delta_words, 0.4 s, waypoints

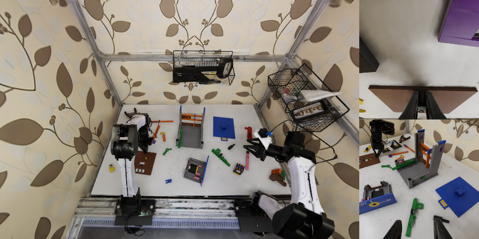R 333 648 369, -70 43 57, 64 1 77, 37. L -227 865 449, -5 94 -33, 99 0 -14, 12. Camera 889, -1 78 63, 100 1 0

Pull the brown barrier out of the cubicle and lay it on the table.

R left 1 up 1 tipright 1 open 1 L right 0 tipaway 0 open 11
